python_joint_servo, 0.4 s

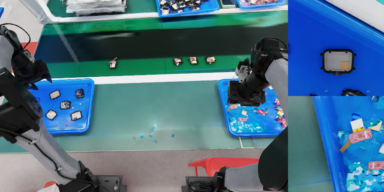R joints -16 90 69 -66 1 -7, 274 -290 112, 5 -1 -100, -14 -99 0, 42. L joints 31 122 109 -74 1 0, 365 437 106, 5 3 -100, 51 -86 0, 58. Camera -3 0 702, 46 5 -89, 2 -100 -5
right.servo_j([-0.272, 1.567, 1.209, -1.148, 0.013, -0.128])
right.gripper.move(0.042)
left.servo_j([0.538, 2.125, 1.905, -1.285, 0.009, -0.003])
left.gripper.move(0.058)

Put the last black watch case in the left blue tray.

left.servo_j([0.538, 2.117, 1.912, -1.289, 0.009, -0.003])
